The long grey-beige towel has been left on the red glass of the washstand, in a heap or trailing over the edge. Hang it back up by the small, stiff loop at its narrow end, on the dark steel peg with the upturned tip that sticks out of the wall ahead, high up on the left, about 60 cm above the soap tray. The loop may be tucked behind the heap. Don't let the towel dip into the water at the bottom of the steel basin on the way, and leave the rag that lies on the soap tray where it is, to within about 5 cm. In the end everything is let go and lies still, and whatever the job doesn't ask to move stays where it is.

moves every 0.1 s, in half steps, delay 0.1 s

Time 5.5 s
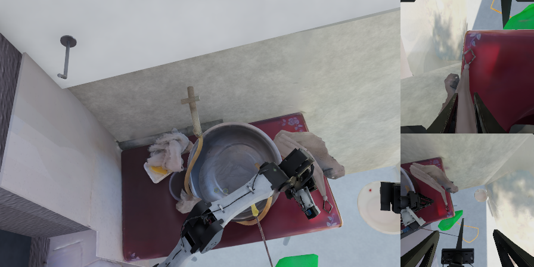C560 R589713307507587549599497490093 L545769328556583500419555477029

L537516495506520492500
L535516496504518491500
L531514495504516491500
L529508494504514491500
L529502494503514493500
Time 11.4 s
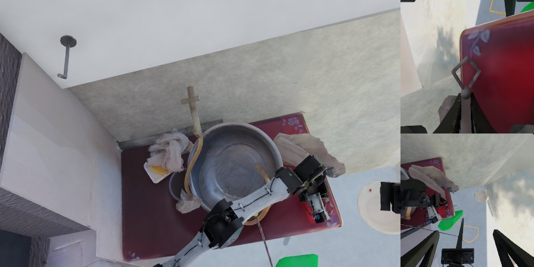C560 R589713307507587549599497490093 L559784326561579490421560488016

L490338502454484465490
L485338504453482465490
L485340504454484465490
L487342500454484465490
L487340499455486464490
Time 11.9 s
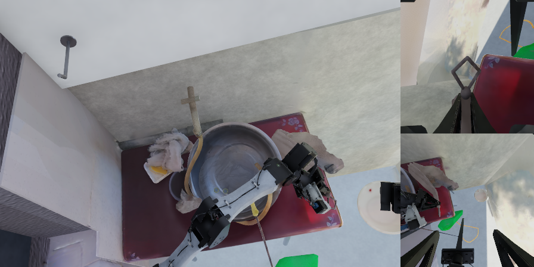C560 R589713307507587549599497490093 L556761324574562475434563458016

L484340497455488464490
L481338493454488465490
L479336492454488465490
L477334492454490465490
L475336493454490467490
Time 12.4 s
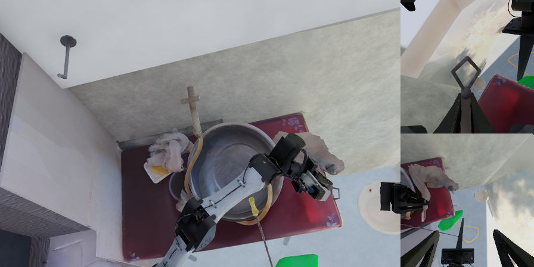C560 R589713307507587549599497490093 L555741323586542471450559437016

L470338493453490469490
L468340494454490472490
L466342493454490472490
L466342493454488472490
L465346495453488473490
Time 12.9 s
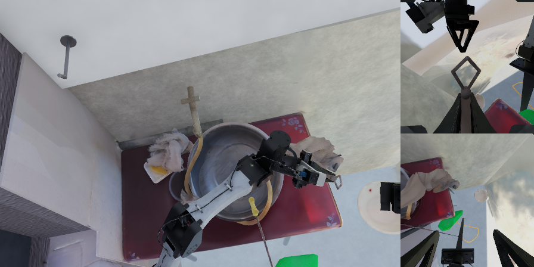C560 R589713307507587549599497490093 L553718321594516470466547418016

L464348496452488475490
L465348499452486475490
L466348502452484475490
L468346503453482473490
L468344503455480470490
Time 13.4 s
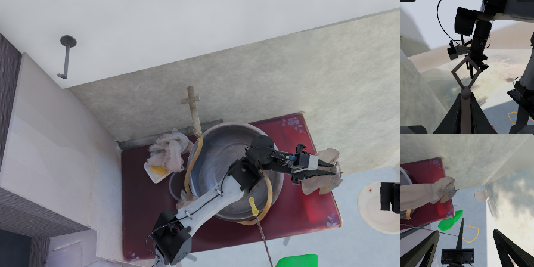C560 R589713307507587549599497490093 L549696319597494475477523406016

L465340504457478469490
L465336499458478467490
L470364499473482472490
L471392502487486476490
L473412505500488480490
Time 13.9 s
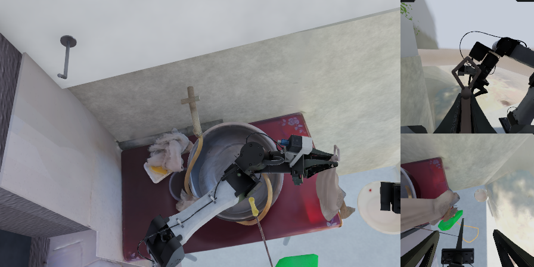C560 R589713307507587549599497490093 L547681319597480487486496401016

L474418503507490481490
L473420501511490481490
L473420501514490480490
L474422499513492482490
L478434496511494485490
